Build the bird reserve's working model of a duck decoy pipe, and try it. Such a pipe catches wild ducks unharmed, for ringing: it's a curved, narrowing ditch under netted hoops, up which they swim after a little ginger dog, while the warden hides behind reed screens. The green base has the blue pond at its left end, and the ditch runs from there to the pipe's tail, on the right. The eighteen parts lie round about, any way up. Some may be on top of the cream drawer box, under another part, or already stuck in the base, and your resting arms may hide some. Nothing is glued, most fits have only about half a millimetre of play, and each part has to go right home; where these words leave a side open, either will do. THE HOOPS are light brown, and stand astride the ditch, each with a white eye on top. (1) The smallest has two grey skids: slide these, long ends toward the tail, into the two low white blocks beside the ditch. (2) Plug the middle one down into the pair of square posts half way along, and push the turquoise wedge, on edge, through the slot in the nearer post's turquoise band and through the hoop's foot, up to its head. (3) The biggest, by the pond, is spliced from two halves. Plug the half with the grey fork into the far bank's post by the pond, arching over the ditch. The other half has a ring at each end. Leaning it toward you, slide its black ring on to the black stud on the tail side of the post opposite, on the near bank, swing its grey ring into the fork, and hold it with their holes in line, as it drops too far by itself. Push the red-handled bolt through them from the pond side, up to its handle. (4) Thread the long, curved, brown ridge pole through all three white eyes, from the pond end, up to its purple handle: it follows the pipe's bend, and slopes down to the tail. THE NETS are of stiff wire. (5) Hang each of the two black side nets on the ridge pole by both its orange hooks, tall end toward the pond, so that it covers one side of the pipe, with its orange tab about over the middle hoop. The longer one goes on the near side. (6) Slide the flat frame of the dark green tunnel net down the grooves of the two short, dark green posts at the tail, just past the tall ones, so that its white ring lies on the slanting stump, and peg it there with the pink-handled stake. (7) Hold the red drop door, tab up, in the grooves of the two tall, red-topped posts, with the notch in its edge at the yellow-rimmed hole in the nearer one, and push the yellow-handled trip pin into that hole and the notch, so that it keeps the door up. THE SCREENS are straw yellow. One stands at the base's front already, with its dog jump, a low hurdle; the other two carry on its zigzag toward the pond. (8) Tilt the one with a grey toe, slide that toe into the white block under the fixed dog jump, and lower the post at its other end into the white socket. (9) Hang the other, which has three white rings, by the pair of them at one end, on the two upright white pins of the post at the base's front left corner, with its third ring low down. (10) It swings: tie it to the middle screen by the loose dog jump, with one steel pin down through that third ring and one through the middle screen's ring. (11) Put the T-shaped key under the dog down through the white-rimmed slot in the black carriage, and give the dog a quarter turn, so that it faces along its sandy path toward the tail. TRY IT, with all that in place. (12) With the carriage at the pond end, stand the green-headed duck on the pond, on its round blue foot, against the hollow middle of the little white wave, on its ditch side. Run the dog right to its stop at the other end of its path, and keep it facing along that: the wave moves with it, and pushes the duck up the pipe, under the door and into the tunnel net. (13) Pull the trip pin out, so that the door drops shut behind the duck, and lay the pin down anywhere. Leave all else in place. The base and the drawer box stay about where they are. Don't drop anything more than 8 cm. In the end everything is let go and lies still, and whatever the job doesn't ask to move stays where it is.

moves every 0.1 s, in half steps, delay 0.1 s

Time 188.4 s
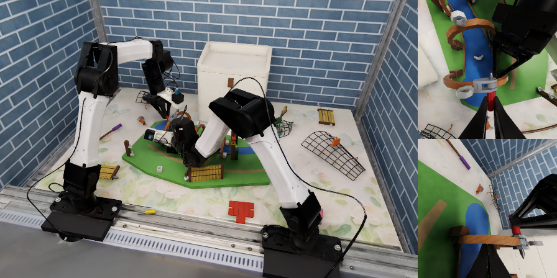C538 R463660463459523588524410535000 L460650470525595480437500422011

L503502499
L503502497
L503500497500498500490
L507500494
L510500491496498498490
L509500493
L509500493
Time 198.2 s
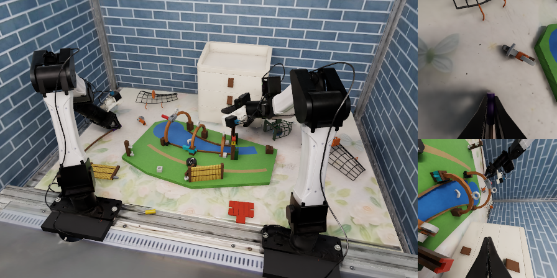C538 R512638466416530545476405520000 L408673495543578546582488444012

L490414603483450530490
L505424615484442532490
L509448611482434531490
L511466585483426530490
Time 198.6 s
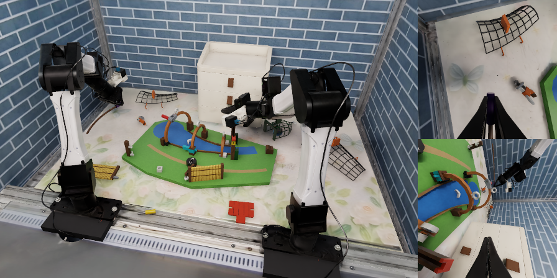C538 R512638466416530545476405520000 L411656518522582553592501461012

L512464573487422529490
L519446561500422530490
L525430559511422531490
L530420541521420527490
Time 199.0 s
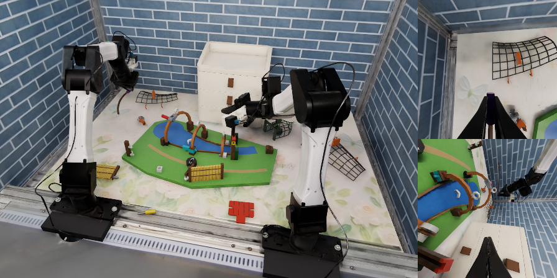C538 R512638466416530545477405520000 L418650532498584554598511486012

L532418531528418525490
L549416513537428516490
L569412506548438510490
L547444477534456508490
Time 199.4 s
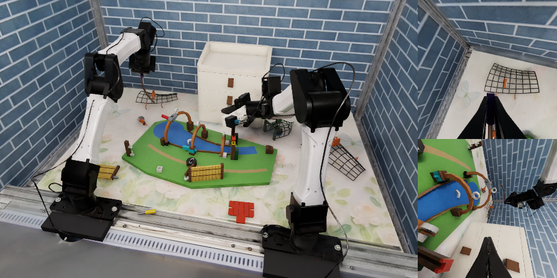C538 R512638466416530545477405520000 L432635540472572564596519520012

L519468467521468507490
L488482462514476504490
L473464467516478503490
L477440473522484501490
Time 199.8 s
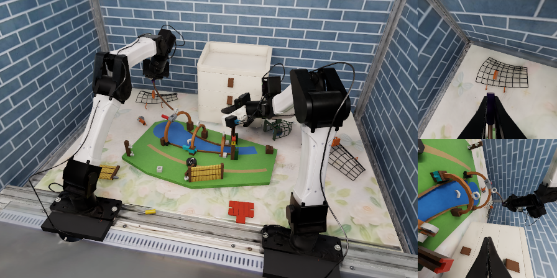C538 R512638466416530545477405520000 L439641532465572560594524526012

L488430477524488500490
L488434486522490499490
L491444496520490500490
L493452501519492502490
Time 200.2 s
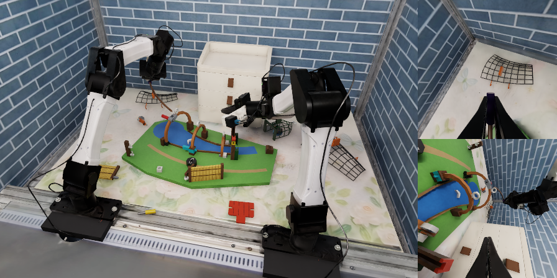C538 R512638466416530545477405520000 L437638529464570561593522529012

L490456502517492501490
L490458502514492502490
L490454502515492500490
L491456500515494500490
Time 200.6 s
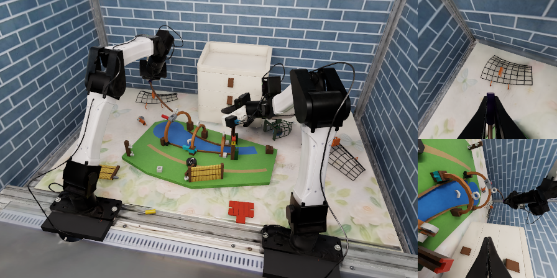C538 R512638466416530545477405520000 L437637529463569562592522531012

L495462502513496501490
L497478501508496501490
hold
L502512501
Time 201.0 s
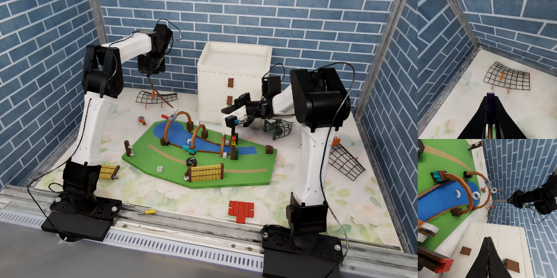C538 R512638466416530545477405520000 L436630529461564566592520535012

L502514501
L501514503
L501514503
L499512502
L500514500
L500514500
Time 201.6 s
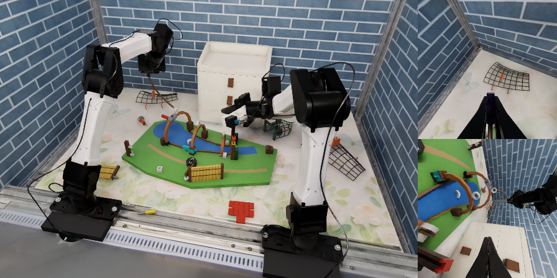C538 R512638466416530545477405520000 L436630530461564566592520535012

L500514500
L500512500
L500508500
hold
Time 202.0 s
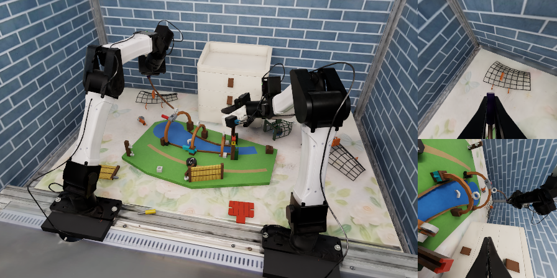C538 R512638466416530545477405520000 L436632530460565565591521535012

hold
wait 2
L497498501500498500490
hold
hold
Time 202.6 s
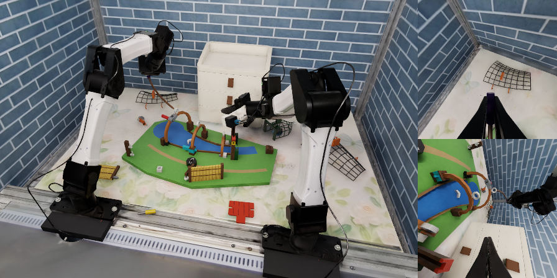C538 R512638466416530545477405520000 L436631530460565565591521535012

L498504499
L498506499
L498504499
hold
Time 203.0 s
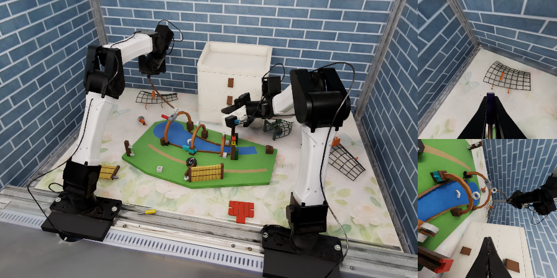C538 R512638466416530545477405520000 L436632530460565565591521535012

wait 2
L499500497
L501500494502498501490
L502502490
L501502487
L504498486503496499490
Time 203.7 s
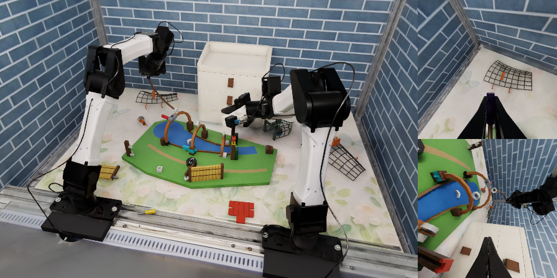C538 R512638466416530545477405520000 L435634529459566563591522536012

L506488487507496499490
L506482487507496499490
L506480485507496499490
L505470489509498500490
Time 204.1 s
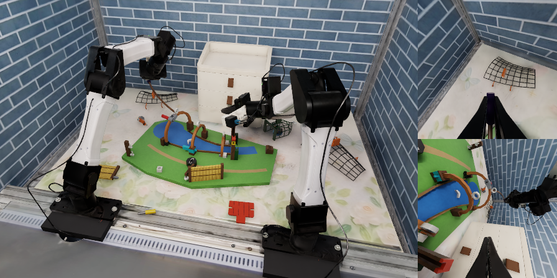C538 R512638466416530545477405520000 L436636527458566562590522538012

L502470490507498499490
L501470492507500499490
L501468494508500497490
L501468492508500497490
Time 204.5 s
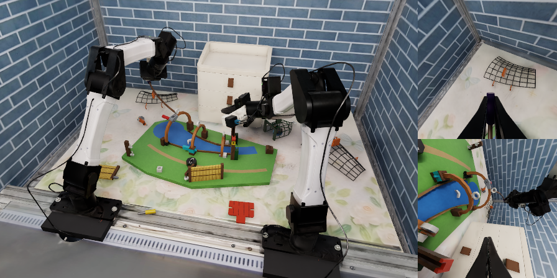C538 R512638466416530545477405520000 L436637527457566562590523538012

L503468493508500497490
L502468494507500499490
L505472498505502498490
L503486499
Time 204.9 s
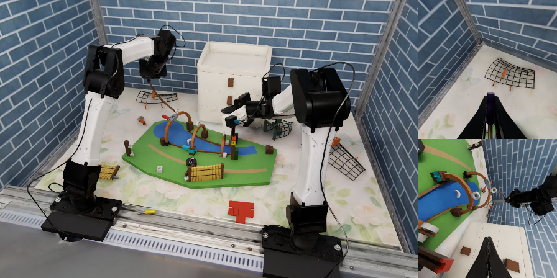C538 R512638466416530545477405520000 L436633526457565563590521539012

hold
L499504502
L499506502
L499506502
L499506502
L499506502
L499506502
L499506502
L500506500
L500506500
L502504501
L500506500
L500506500
L500506500
L502504501
L502504501
L502504496
L501506494497498501490
L503506488497496501490
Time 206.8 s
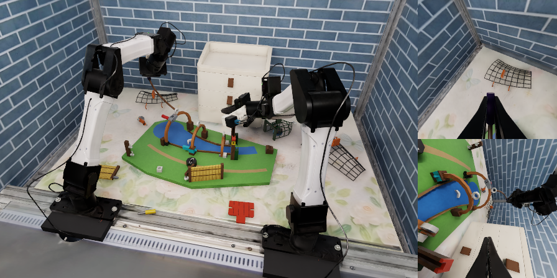C538 R512638466416530545477405520000 L437632526458564564590521539012

L503504484499494502490
L502504481499492502490
L503504477499492502490
L502502475501490503490
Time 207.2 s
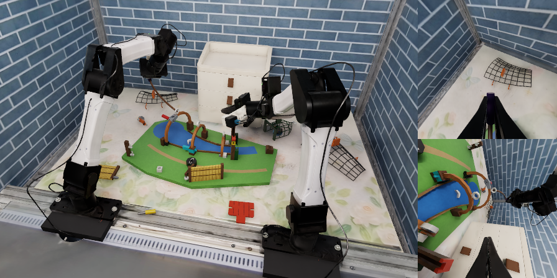C538 R512638466416530545477405520000 L437633525458565563590520539012

L503500473501490503490
L500500500500500500490
L500500500
L495496502
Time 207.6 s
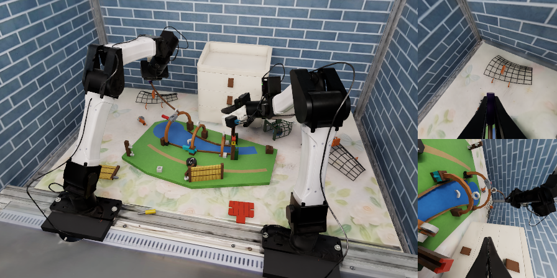C538 R512638466416530545477405520000 L438634524457565562589521540012

hold
L498496499
L496494498
L496494498
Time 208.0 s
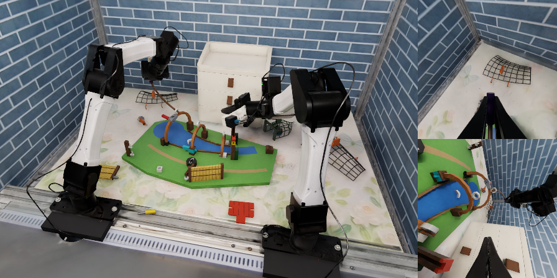C538 R512638466416530545477405520000 L439635524458566563590520539012

L496494498
L496494498
L495488496504496502490
L494484493505494504490
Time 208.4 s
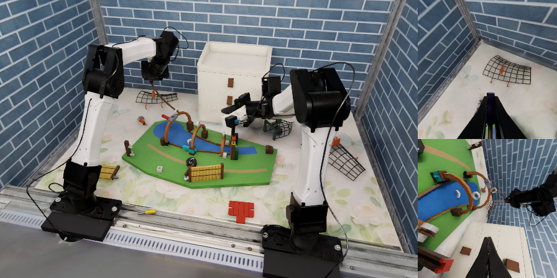C538 R512638466416530545477405520000 L439635524458566563590520539012

L493482491507494505490
L493482486508492506490
L493484482507490505490
L496488483507490505490
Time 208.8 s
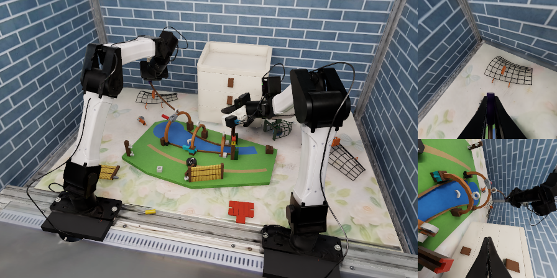C538 R512638466416530545477405520000 L437634523456564563589520542012

L502492481505492504490
L502496479503490503490
L502496479503490503490
L502496479503490503490
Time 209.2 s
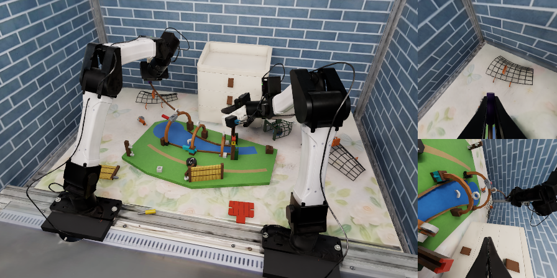C538 R512638466416530545477405520000 L438633521454563563588520544012

L501498477504490502490
L501496477504490502490
L501496477504490502490
L503496477503490503490
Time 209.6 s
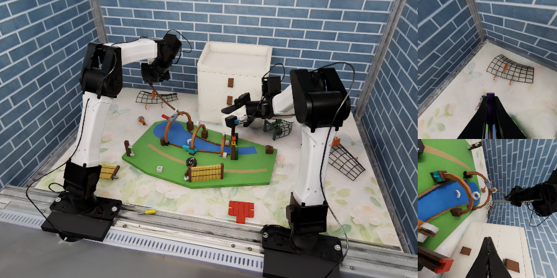C538 R512638466416530545477405520000 L439634518453562562586519547012

L502498479501490503490
L503496477503490503490
L501498477504490502490
L503498477502490501490
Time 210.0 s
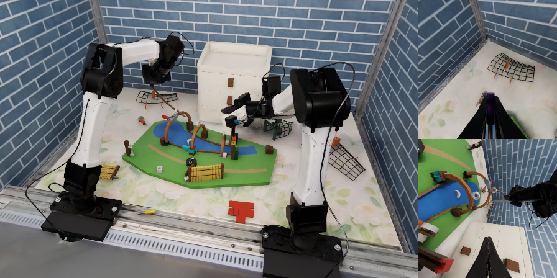C538 R512638466416530545477405520000 L440634516451562561585519549012

L503498477504490502490
L503496477503490503490
L503498477504492502490
L503496477504490502490
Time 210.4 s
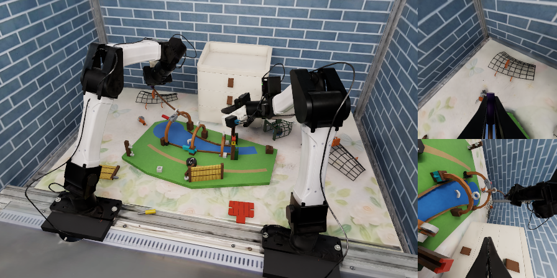C538 R512638466416530545477405520000 L441635513449562560584519551012

L503498477504490502490
L503496477501490503490
L503498477501490503490
L504498476501490503490
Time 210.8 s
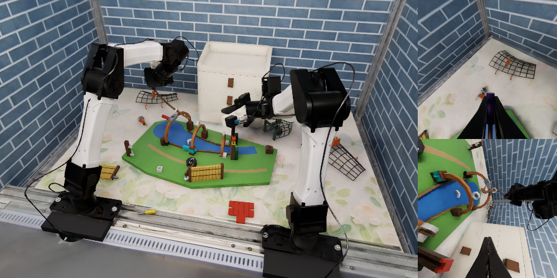C538 R512638466416530545477405520000 L442635511448561559582518554012

L503498477501492503490
L505498478501492503490
L505500478501492503490
L502498479501492503490
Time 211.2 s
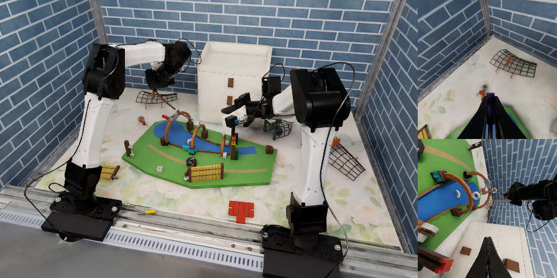C538 R512638466416530545477405520000 L443635509446561558581518556012

L504500480501492503490
L504500480501492503490
L505502478501492503490
L507502479501492503490
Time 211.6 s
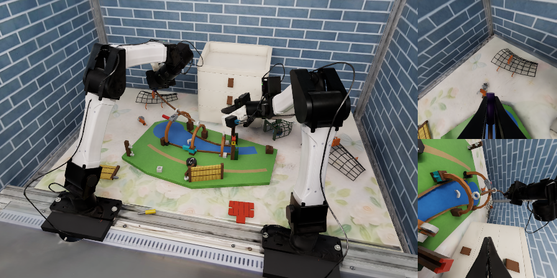C538 R512638466416530545477405520000 L443635507444560557579517559012

L510504478499494502490
L510504478499494502490
L512506477500494500490
L500500500500500500490
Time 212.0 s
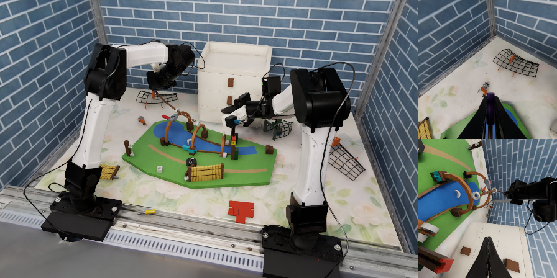C538 R512638466416530545477405520000 L443634505442559557577516561012

L500500500
hold
hold
L501496498
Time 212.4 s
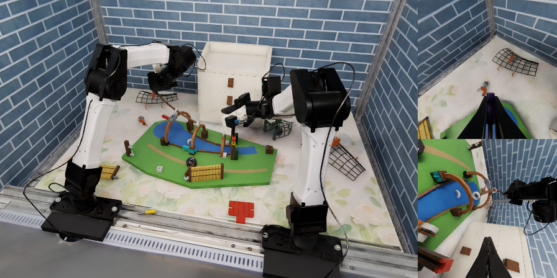C538 R512638466416530545477405520000 L444635505443559557578517560012

L501496498
L500498500
L498498504502502496490
L497498507
L496498509500504496490
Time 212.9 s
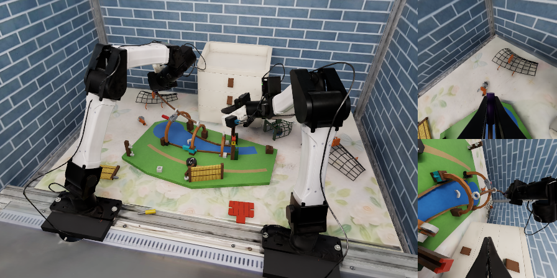C538 R512638466416530545477405520000 L444635505444559558579516560012

L496498509
L495500507
L496498505
L497498503
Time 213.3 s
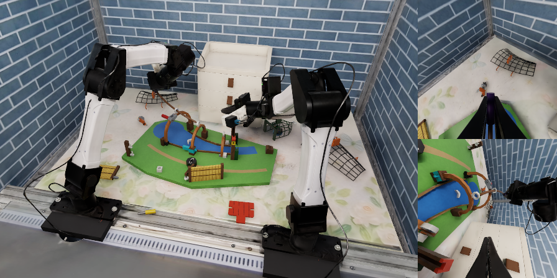C538 R512638466416530545477405520000 L444635506445559559579516559012

L497498503
L495498502
L495498502
hold
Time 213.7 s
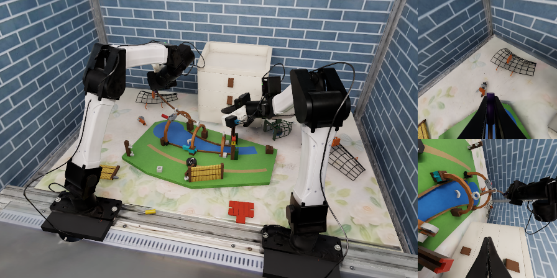C538 R512638466416530545477405520000 L444635506445560558579516559012

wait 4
L503498497499500502490
L506500496498502504490
L506500496498500506490
L507502494495500507490
L505502493495500507490
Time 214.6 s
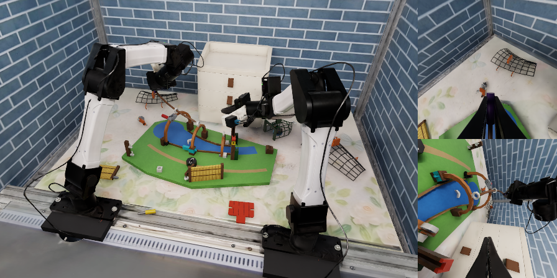C538 R512638466416530545477405520000 L443635506445560558579516559012

L506502496495498507490
L508506492497496507490
L509506489497496507490
L512508488498496506490
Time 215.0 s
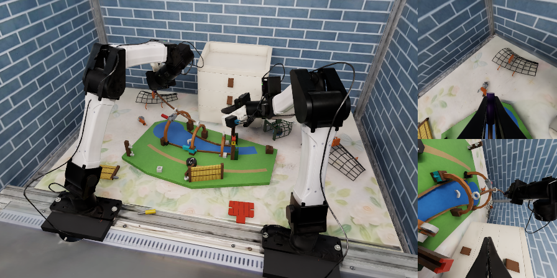C538 R512638466416530545477405520000 L443635505444561557578516560012

L514508487499496506490
L516510483498496506490
L521512481498496506490
L521514483498498506490
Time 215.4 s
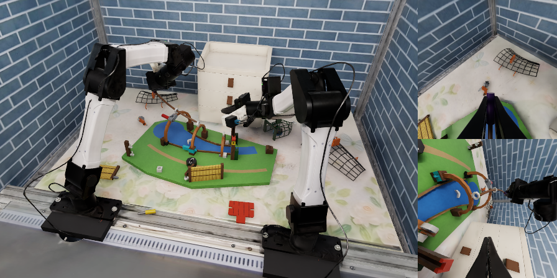C538 R512638466416530545477405520000 L443634504442559556576516562012

L523516482496498505490
L526518481496498505490
L528518481496498505490
L528518480496498505490
